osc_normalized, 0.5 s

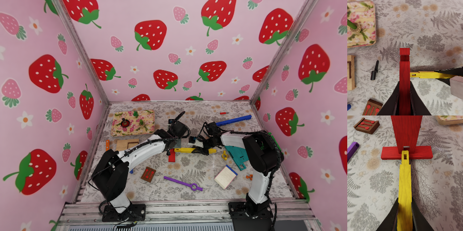R 317 -58 26, 2 70 -72, 100 -4 -2, 22. L 324 73 131, 52 -4 -86, -5 -100 2, 16. Camera -107 71 893, 63 -1 -78, -2 -100 0

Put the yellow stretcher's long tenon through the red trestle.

[-0.004, 0.003, -0.005, 0.000, 0.000, 0.000, 1.00, 0.000, 0.000, 0.000, 0.005, -0.006, 0.000, 1.00]
